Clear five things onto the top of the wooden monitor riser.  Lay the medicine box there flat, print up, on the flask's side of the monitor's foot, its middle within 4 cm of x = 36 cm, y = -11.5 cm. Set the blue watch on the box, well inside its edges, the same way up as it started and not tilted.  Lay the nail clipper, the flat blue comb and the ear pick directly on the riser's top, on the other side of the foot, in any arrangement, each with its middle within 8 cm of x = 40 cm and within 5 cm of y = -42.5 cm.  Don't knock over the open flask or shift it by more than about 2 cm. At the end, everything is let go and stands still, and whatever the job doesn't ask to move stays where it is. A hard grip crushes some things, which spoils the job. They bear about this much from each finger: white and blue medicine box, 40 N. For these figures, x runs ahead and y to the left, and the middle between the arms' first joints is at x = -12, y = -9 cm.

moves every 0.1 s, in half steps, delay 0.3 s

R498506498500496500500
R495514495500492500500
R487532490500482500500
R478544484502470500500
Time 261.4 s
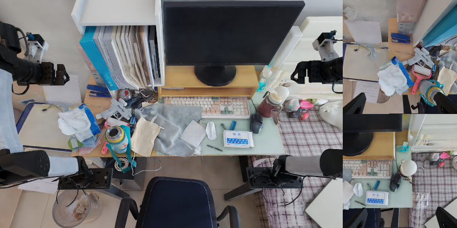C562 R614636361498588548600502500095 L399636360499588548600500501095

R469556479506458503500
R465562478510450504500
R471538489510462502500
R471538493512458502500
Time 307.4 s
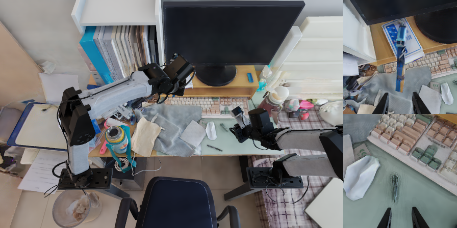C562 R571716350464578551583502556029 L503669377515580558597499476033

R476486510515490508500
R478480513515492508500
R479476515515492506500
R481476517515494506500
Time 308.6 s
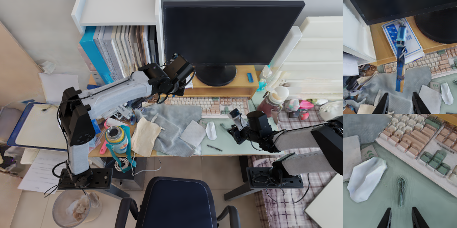C562 R568717350459575552580501560029 L503669377515580558597499476033

hold
hold
hold
R495506507500504500500
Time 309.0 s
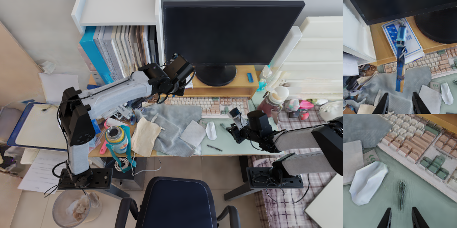C562 R567716351458573554579501561029 L503669377515580558597499476033

R490512515500508500500
R484526524500512500500
R487528532500516500500
R487514541506518503500
R487504542509516506500
R490504537509514506500
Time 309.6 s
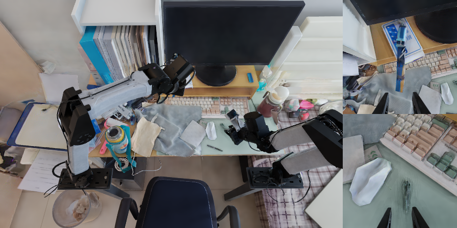C562 R566719350458575551579502562029 L503669377515580558597499476033

R493510529508512503500
R496504524506510503500
R496504522506508503500
R496506522506508501500
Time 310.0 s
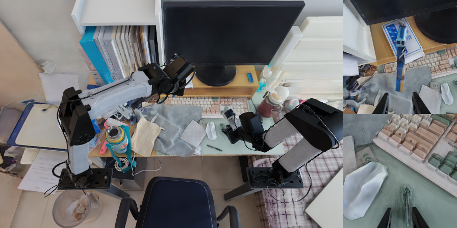C562 R564724353460575553582502558029 L503669377515580558597499476033

R499510516504506501500
R500510514502506500500
R502508514504506501500
R502506512502506500500
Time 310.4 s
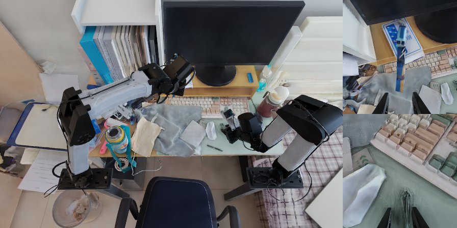C562 R563725354460574555582502557029 L503669377515580558597499476033

R502506512502506500500
R505506509500506498495
R505506509498506498495
R505506507498506498493
